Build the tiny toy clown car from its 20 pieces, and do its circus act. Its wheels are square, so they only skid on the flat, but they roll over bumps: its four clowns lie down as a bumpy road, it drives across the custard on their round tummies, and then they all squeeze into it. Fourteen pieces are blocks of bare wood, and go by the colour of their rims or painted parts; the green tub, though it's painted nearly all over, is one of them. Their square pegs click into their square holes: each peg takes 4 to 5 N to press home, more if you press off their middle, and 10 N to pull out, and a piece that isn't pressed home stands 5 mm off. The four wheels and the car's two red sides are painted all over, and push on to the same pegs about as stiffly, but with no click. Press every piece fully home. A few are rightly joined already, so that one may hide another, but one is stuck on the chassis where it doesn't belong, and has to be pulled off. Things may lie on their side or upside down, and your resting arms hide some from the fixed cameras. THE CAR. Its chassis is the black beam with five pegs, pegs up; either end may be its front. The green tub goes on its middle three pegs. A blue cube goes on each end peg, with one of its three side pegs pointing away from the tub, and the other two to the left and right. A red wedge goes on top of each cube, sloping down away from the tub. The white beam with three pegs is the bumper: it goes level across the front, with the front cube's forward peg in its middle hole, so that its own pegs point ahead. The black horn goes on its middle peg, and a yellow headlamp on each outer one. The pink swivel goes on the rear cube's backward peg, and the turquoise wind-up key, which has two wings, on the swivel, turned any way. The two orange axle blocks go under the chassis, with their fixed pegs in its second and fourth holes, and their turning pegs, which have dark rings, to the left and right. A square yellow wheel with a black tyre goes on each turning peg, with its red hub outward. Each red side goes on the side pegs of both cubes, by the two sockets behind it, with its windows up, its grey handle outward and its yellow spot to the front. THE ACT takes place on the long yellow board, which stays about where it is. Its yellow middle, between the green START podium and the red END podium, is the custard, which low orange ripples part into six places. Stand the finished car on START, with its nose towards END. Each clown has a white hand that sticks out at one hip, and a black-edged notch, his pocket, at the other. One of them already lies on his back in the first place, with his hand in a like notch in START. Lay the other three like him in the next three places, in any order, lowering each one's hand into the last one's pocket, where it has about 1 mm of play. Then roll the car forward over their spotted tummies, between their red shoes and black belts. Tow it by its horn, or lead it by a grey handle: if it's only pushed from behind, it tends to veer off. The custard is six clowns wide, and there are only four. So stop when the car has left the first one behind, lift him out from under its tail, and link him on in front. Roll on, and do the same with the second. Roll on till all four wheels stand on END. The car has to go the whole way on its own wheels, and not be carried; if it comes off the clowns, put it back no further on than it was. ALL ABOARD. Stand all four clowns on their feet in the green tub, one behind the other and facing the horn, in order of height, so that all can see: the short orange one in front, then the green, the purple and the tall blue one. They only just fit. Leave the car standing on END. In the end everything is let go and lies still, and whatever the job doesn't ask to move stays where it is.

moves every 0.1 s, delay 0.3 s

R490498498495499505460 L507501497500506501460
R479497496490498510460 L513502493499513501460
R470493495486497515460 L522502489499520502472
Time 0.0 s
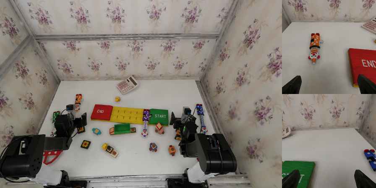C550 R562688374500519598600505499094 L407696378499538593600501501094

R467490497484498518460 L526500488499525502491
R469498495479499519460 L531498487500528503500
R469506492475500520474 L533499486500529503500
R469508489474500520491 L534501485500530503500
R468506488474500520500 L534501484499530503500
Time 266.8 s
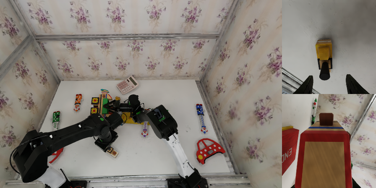C550 R447688381400499499501405470052 L460700328501600502558498582055

R500504499 L495513492497498502500
R500504499 L495510492497499502500
R500504499 L495507493497499502500
R500504499 L494506492497499503500
R500504499 L494506491496499503500
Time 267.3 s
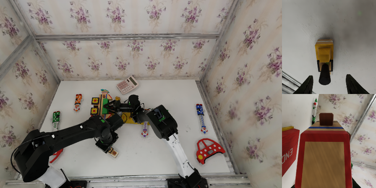C550 R447688381400499500501404471052 L461702327501600502556497583055

R500503499 L494506491496499503500
R499502499 L494506491497500503500
R499502499 L494505492497500502500
L494505492497500502500
L493505492497500502500
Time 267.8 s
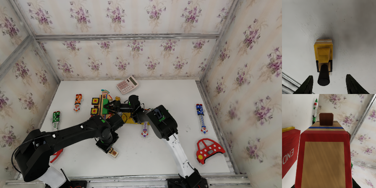C550 R448689381400499500501404472052 L461703328501600502556497583055

L493505492497500503500
L493505492497500503500
L493505492497499503500
L493505492497500503500
L493505492497500503500
L493505492497500503500
L493505492497500503500
L493505492497500503500
L493505492497500502500
L494504493497499502500
L496502495
L498500497
L498500497
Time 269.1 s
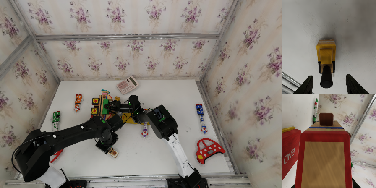C550 R448689381400500501500404473052 L460704326500600501556500583055

L498500497
L498500498
L497508499
L496516501
L497521501
L500521503
L503516505
L504513506502500498500
L503508506502500498500
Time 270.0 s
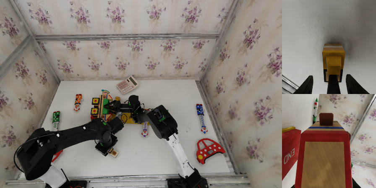C550 R448689381400500501500404473052 L459708325497600498555503583055

L502504505
L502502504
L501501503
L500501503501500499460
L500501502501500499460
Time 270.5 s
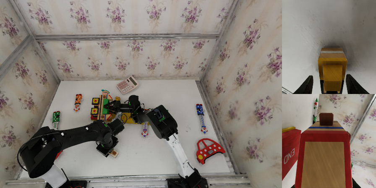C550 R448689381400500501500404473052 L459712325498600499555502583055

L500501502501500499464
L499501502501500500469
L499501502501500500469
L500500502501500499469
L499500502
